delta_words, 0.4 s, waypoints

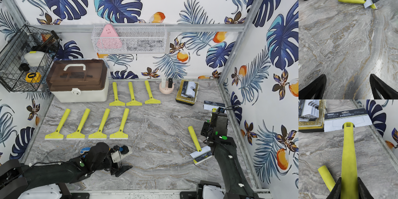R 312 754 426, 26 71 66, 93 0 -37, 27. L -103 833 296, 75 59 31, 39 0 -92, 77. Camera 883, 0 78 63, 100 0 0

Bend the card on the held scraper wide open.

R left 44 up 39 near 16 tipnear 2 ccw 30 tipright 1 close 27 L tipaway 0 open 1
